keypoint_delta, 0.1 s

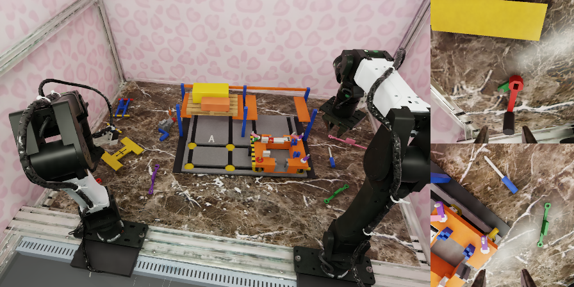R 357 550 553, 12 99 12, 63 2 -78, 30. L -393 662 506, -13 99 -6, 82 7 -57, 30. Camera 746, 0 74 67, 100 0 0

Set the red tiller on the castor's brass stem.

R517490464471490523498499539 L492517490497493466497501481
